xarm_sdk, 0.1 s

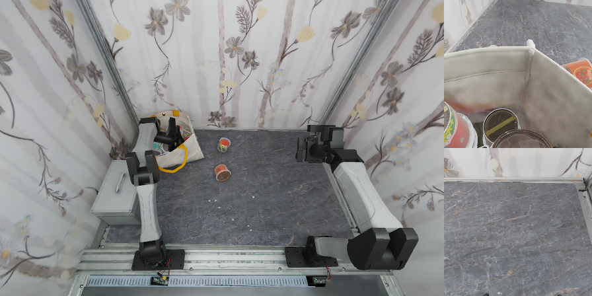R 341 -310 233, 74 -2 -67, -2 -100 1, 74. L 498 245 105, 13 -87 -47, -98 -17 5, 74. Camera -147 72 882, 64 -3 -77, -2 -100 2
right.set_servo_cartesian([341.2, -310.2, 233.2, 179.0, -48.1, -0.3])
right.set_gripper_position(850)
left.set_servo_cartesian([498.4, 245.4, 104.5, 173.9, -61.5, -74.7])
left.set_gripper_position(850)

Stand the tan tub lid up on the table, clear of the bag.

right.set_servo_cartesian([341.1, -310.2, 233.1, 179.0, -48.0, -0.3])
left.set_servo_cartesian([496.3, 243.1, 102.6, 172.8, -61.4, -74.2])
left.set_gripper_position(618)
